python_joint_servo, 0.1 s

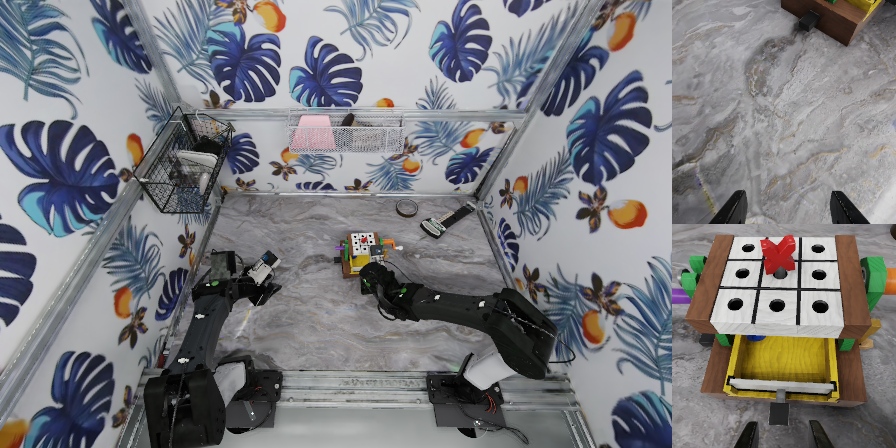R joints 51 89 46 0 31 30, 315 -54 106, 78 15 -60, 15 -99 -5, 29. L joints 10 60 38 -36 36 45, 260 250 131, 50 -50 -70, -71 -70 0, 49. Camera -137 54 907, 63 0 -78, 1 -100 0
right.servo_j([0.894, 1.561, 0.801, -0.007, 0.549, 0.521])
right.gripper.move(0.029)
left.servo_j([0.167, 1.052, 0.662, -0.630, 0.621, 0.778])
left.gripper.move(0.049)

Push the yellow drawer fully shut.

right.servo_j([0.758, 1.332, 0.629, -0.063, 0.349, 0.298])
right.gripper.move(0.031)
left.gripper.move(0.050)
